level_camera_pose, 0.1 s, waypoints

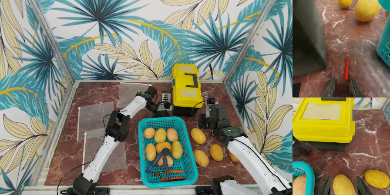R 311 712 448, 1 66 75, 100 0 -1, 38. L 149 873 553, 82 52 -25, -32 5 -95, 23. Camera 895, 1 78 63, 100 -2 0
R578678362501566575600500499038 L537718388582552475468505405023

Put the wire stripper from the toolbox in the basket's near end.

R578678362500566575600500500038 L538722386581552474468504405010
